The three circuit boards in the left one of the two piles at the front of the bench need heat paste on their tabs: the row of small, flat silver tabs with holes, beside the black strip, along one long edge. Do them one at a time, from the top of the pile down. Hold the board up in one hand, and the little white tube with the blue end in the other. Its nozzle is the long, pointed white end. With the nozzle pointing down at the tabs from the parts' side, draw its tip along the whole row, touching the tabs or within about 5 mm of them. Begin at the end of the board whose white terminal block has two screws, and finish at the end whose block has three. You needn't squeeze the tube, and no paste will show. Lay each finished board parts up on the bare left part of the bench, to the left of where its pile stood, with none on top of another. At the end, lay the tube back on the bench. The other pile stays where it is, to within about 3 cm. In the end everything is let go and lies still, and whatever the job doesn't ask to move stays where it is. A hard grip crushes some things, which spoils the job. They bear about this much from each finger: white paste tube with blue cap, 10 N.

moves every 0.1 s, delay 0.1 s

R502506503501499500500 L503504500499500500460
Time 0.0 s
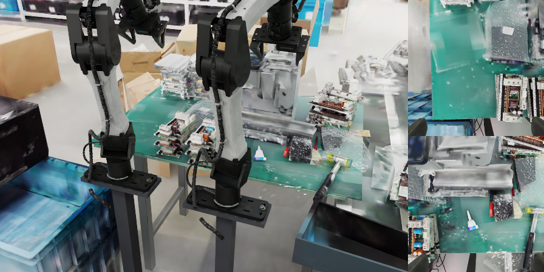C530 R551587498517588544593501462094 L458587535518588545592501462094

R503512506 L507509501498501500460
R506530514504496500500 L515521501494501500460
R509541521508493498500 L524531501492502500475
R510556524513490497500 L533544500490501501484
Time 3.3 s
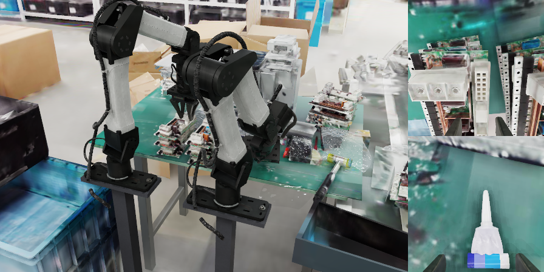C530 R541662495503573568600503491063 L486641517499600501589502454030

R506500503502500497500 L503508502
R503501501 L503506501
R501502499 L503503502
R501503498 L503502502
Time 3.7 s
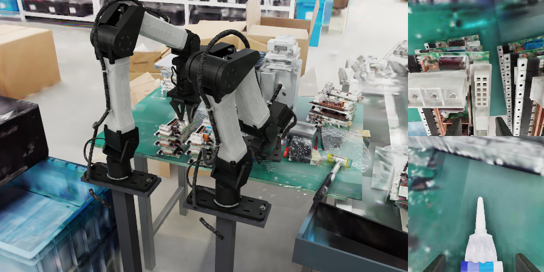C530 R543661497506571570600501491063 L486643517498600501589502454030

R500504498 L503502501
R500504498 L503502501
R499503498 L503502501
R500502499 L502502500
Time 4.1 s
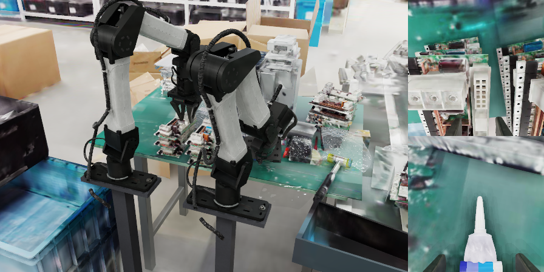C530 R543662496505572570600501492063 L486643518499600502589502454030

L502502500
hold
hold
hold
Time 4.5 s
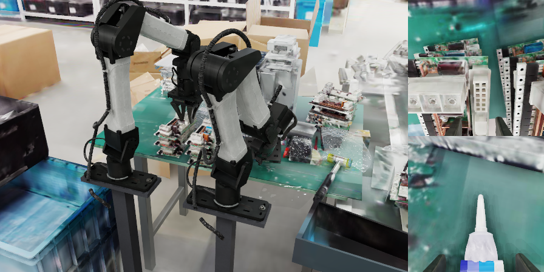C530 R543662496505572569600501492063 L487643518499600502589502454030

hold
R500500500500501500495
R500500500500501500495
R500500500500501500492
R500500500500501500492
R500500499500501500494
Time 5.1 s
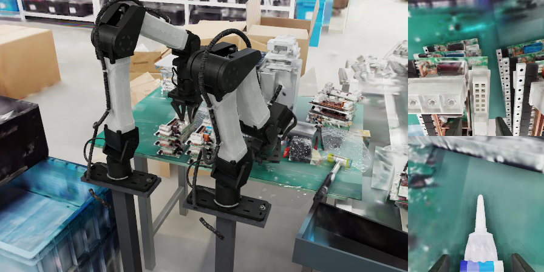C530 R543662496505572570600501492056 L487643518499600502589502454030

hold
hold
hold
R502499500
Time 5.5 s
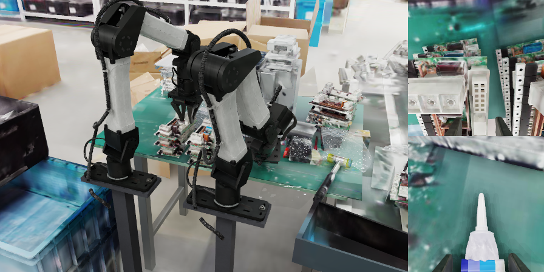C530 R543663496505572569600501491050 L487643518499600501589501454030

R502499500500500500495
R502499501500500500495
R501499501500500500492
R501499501500500500492
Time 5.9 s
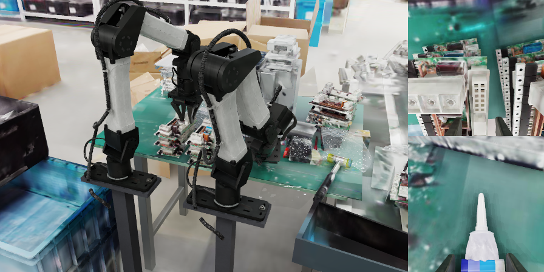C530 R543663496505572569600501491046 L487643518499600501589501454030

R501499501500500500492
hold
hold
hold
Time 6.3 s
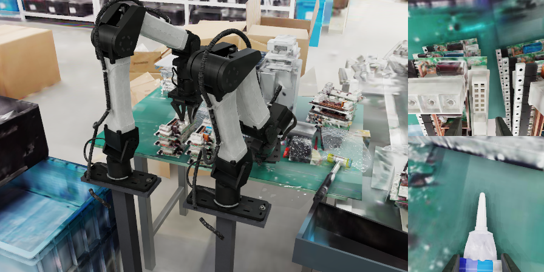C530 R543663496505572569600501491037 L487643518499600501589501454030

hold
hold
hold
hold
R501499501
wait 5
R505484505502500498500 L500500500500500500469
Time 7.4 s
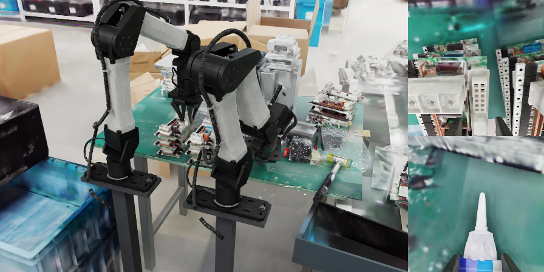C530 R543662496505571570600501491037 L487643518499600501589501454030

R510467510504500496500 L500500500500500500469
R508450511504502499500 L502484503501500500488
R502444507502503504500 L504468506502500499490
R487458502494509524500 L502443503505507497490
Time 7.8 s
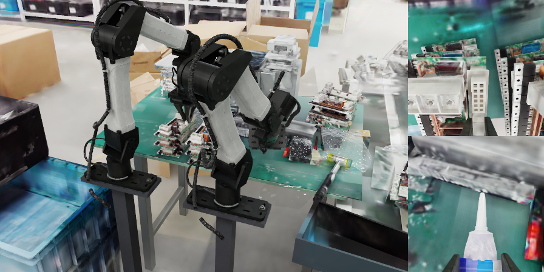C530 R547649501510566575599496490037 L487643518500600501589501454010

R475474500487514542500 L499423497507515495490
R468483501483519555500 L487440479504533498490
R462484504482522560500 L478460465501549501490
R460480505481525561500 L483479465504561502490
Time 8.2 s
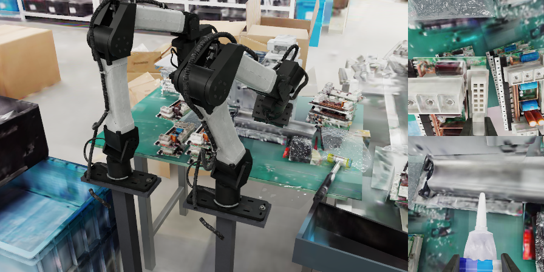C530 R548634505501571570594523475037 L489627519505600507581500442010

R459476505480527560500 L493489473507568501490
R459473504477529559500 L500492477509572499490
R458471502475529558500 L504490478511574497490
R457470500471530557500 L506489476512575496490
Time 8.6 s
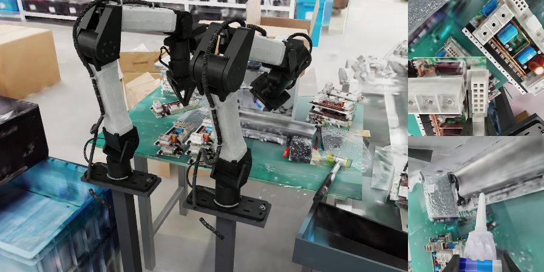C530 R541624511481576562562558447037 L485626510506600505534503406010

R456469498469530556500 L509489476513575495490
R454470496466529553500 L511490475514574494490
R453470494464528551500 L511492475515574494490
R450472492462525548500 L512492473515574494490
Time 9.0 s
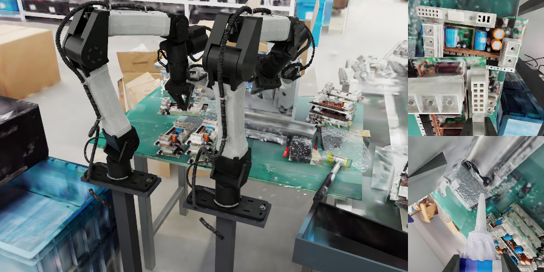C530 R535613515465576555520563425037 L486626503511599506475508404010

R447474491461523545500 L513491472516574494490
R443484489465513536500 L513492474515567493490
R440492487470504528500 L511492476514561493490
R440508481474496521500 L509492482511548493490
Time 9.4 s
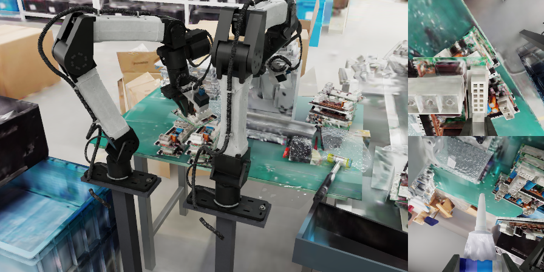C530 R522603517447574541482537409037 L489626493518598505416518449010

R443520477476491516500 L508491487509538493490
R454520478480491512500 L508497493505525496490
R463518480483492510500 L507503496502516499490
R478512488489496508500 L507502497501510499490
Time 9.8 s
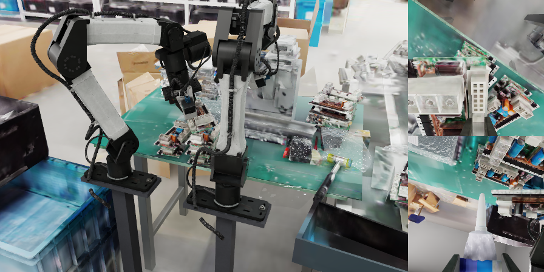C530 R508606515437573526487522403037 L489627490520598504404520479010

R486508494494498506500 L506500498500507498490
R489508494494499506500 L506498499501505497490
R490508494494499506500 L505496499501505496490
R490508494494499506500 L505496499501504497490
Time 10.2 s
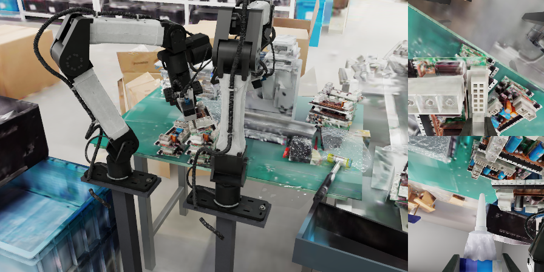C530 R506606515436573523488521403037 L490628490518598503403518482010

R490508494495499506500 L504496498501504497490
R490508494495499506500 L504496498501504497490
R490508494495499506500 L503497499501503497490
R491505496496499505500 L502497499
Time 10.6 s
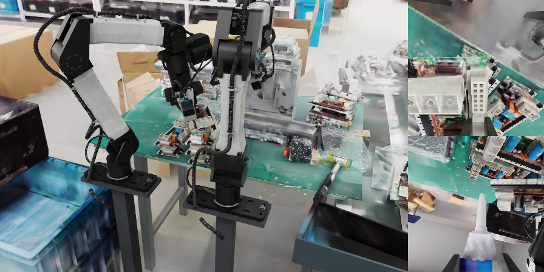C530 R506607514435573522488519403037 L491628489519598503403520485010

R493502497497499503500 L501497499
R496501498498499502500 L500497499
R498501498 L500498500
R499501498
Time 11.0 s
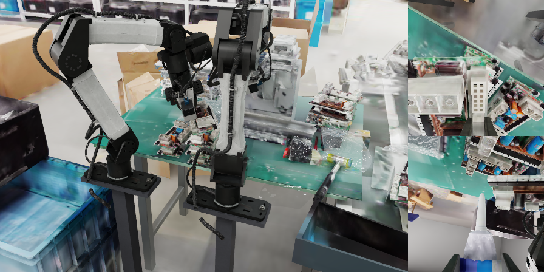C530 R504608514433571520488517402037 L491627489521598503403521487010

R500501498
R500501498
R500500498
R500500498
R500500498
R500500498
R500500498
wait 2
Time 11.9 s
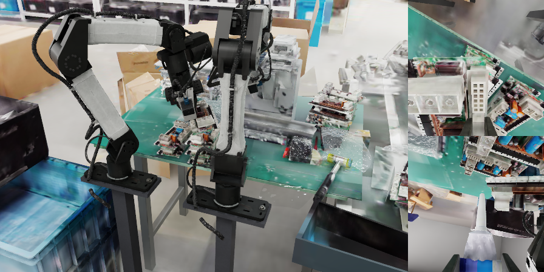C530 R504608513432571520488516402037 L491627489521598503403522487010

hold
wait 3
R499504502 L499500501499499500490
R497508504 L498500503499498500490
R495510505 L498499503498498500490
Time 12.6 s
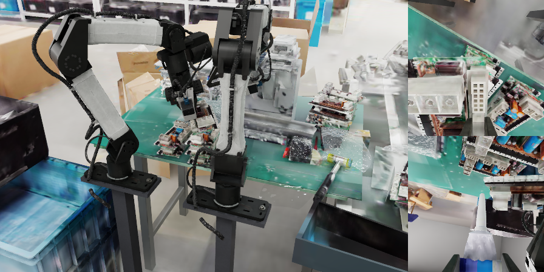C530 R503608513432571519488515402037 L491627489522598503403522487010

R495511507 L497499504498497500490
R498508510 L498499503
R500506511503502499500 L498499502
R502505510503502499500
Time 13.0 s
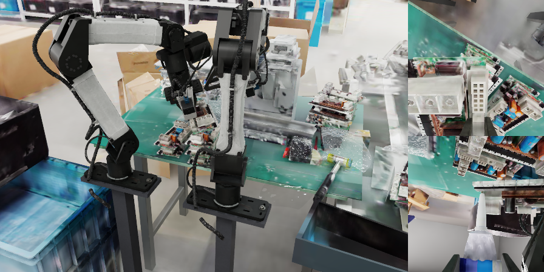C530 R501611512431571516490513401037 L491627490522598503404522484010

R502504509503501499500
R502503508503501499500
R502503508503501499500
R501502508503501499500
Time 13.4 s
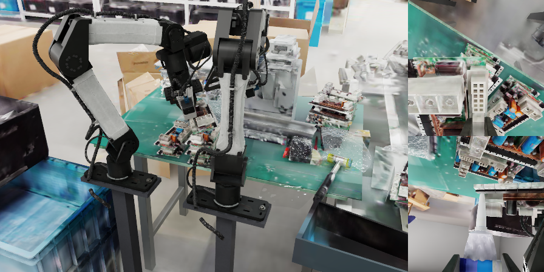C530 R502611513431571517489513401037 L491627490522597502404522484010

R501502507503501499500
R501501504
R501501502
hold
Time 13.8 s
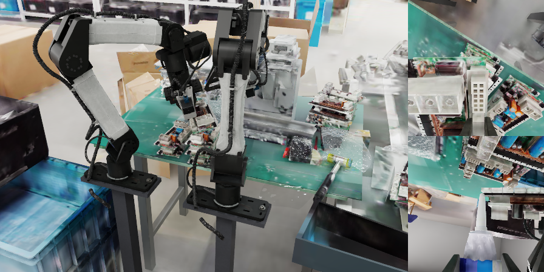C530 R502612515432571519489515402037 L491627491522597502404522484010

hold
hold
hold
R498499499 L500499502500499500490
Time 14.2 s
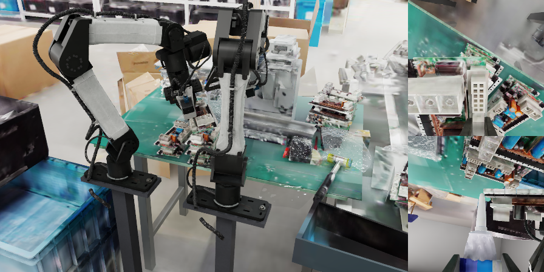C530 R502612515432571519488516402037 L491627491522597502404522484010

R496499498500499500500 L498500504500497500490
R493499498500497500500 L495501509500495501490
R491499497500496499500 L493501513500493501490
R489499496500496499500 L491501516500491501490
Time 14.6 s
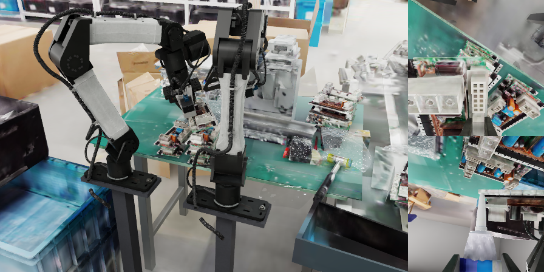C530 R501612515432571518490516402037 L490627492522597503404522480010

R488499496500495499500 L490500517501490500490
R488499496500495499500 L488500517501489500490
R489499496500495499500 L488500517501489500490
R490499496500496499500 L487500517501489500490
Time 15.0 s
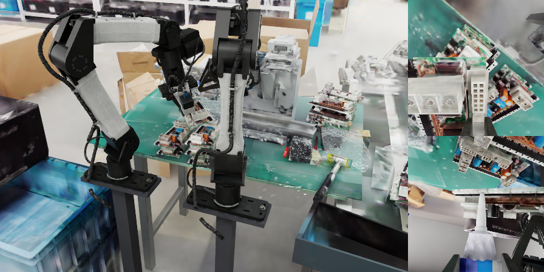C530 R496612514431571515495516401037 L486627498522598505407522469010

R491499496500496499500 L486500517501489500490
R491499496500496499500 L485500517500489500490
R492499496500497499500 L485500516500489500490
R493499497500497499500 L485500515501489500490
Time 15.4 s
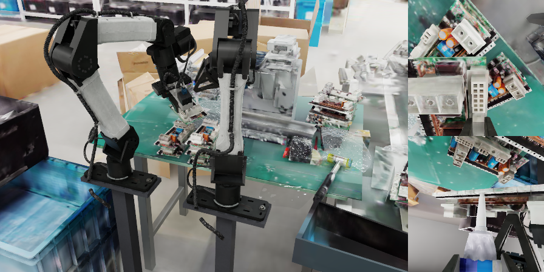C530 R493612513430571511500516401037 L481627503521598508413522457010

R494499497 L485500514500489500490
R495499497500498499500 L484500514500489500490
R495499497500498499500 L483500514500489500490
R496499497 L484500512500490500490
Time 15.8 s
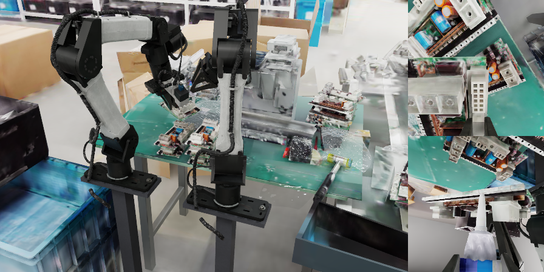C530 R491612513430571510502515401037 L476627508520598510418522447010

R497499498500498499500 L485500510500491500490
R498499498 L488500508500492500490
R499499498 L490500507500493501490
R499499498 L494500505500496500490
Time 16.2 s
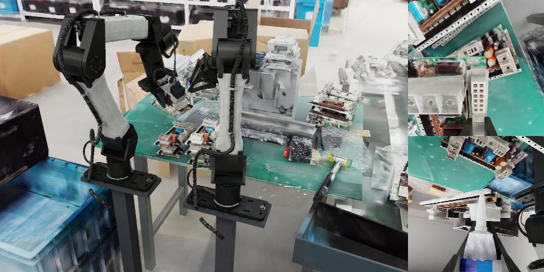C530 R489612512430571508504515401037 L471627512518598513425522437010

R500499498 L495500504500497500490
L497500503
hold
hold
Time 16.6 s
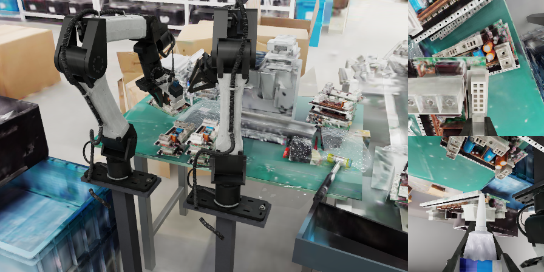C530 R489612512430571508504515401037 L469627513518598513428522435010

hold
hold
hold
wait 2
R500498499
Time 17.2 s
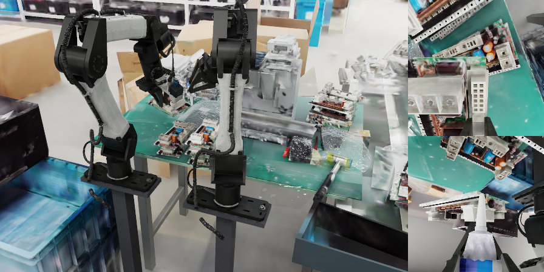C530 R489612512430571508504515401037 L469627513518598513428522435010

R500498499
R500498499
R500498499
R500498499
R506491501501502500500
R511484503501504500500
R528475506503510500500 L503490512503498499490
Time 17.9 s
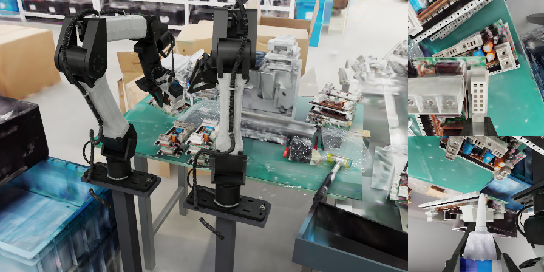C530 R489612512430571508504515401037 L469627513518598513428522435010

R543469509505515500500 L506479525506496498490
R557471505506520499500 L504481541504490500490
R559474499506521499500 L500490550499484502490
R557478493507520498500 L492505561494478504490
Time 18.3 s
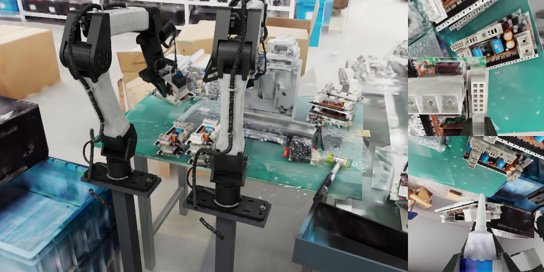C530 R503604515434571523487519403037 L471621521519597517430526433010

R554479491507519497500 L487514569493474505490
R541484492506514497500 L481520571494473506490
R529488495505509498500 L478524571495473506490
R517508501499504501500 L476529565495474506490
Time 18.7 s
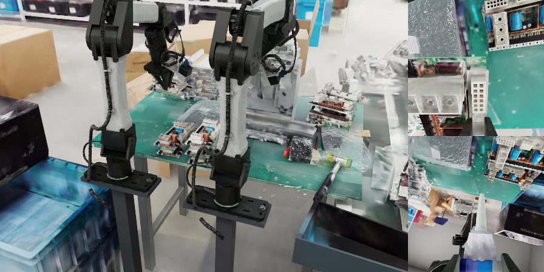C530 R520599512442571540467525409037 L469626543513599511446517418010

R512526507495501503500 L474534561496475506490
R509525507495500503500 L473538552496477506490
R508523507496500503500 L473540545496479506490
R508514507 L474541537497481506490
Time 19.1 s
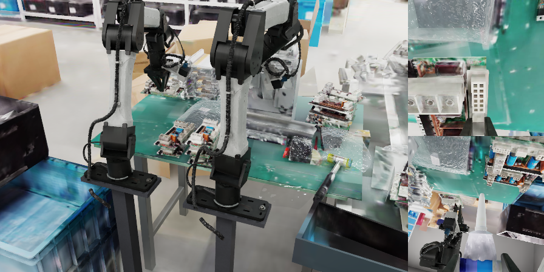C530 R521602511441571539465521409037 L463637563507599508464510407010

R508509507 L475542532497483506490
R508509507 L480546511495487506490
R508509507 L485550494493491506490
R507509506 L489540487494494505490
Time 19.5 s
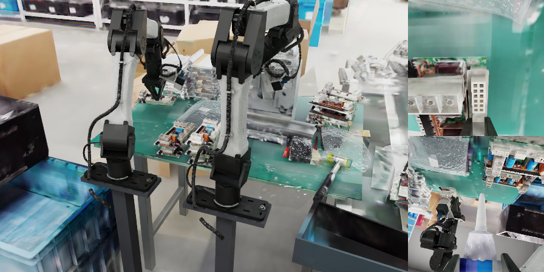C530 R522603512441571538465520409037 L457650572504600504476505403010

R505506505 L492533487494496505490
R502503503 L493522493496496504490
L493516495498496504490
L493513493497496504490
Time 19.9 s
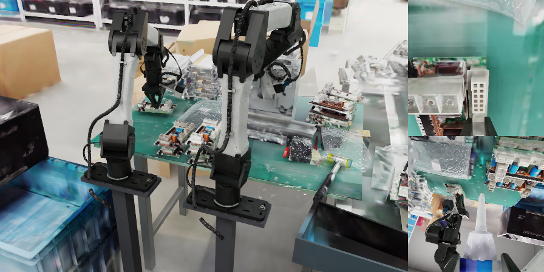C530 R523605513441571539465520409037 L457656570503600502478502403010

L492513491496496504490
L492513490496497504490
L492513490496497504490
L493511491496497504514
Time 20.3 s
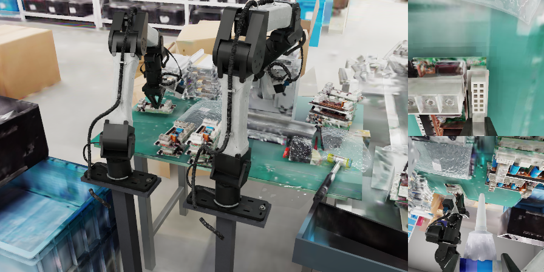C530 R523605513442571539465521409037 L456657570503600502478502402010

L495507495497498503513
L497504497499498502512
L498503497
L499503497
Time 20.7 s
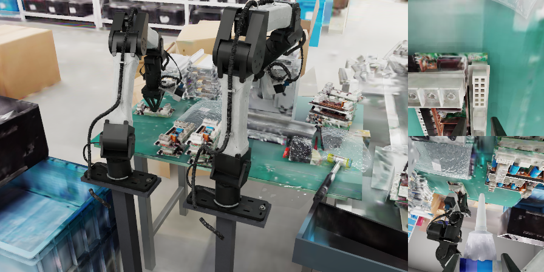C530 R523605513442571539465521409037 L455658569500600500481500402022

L500502498
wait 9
L501484502
L501469504501501499500
L506446503505498499500
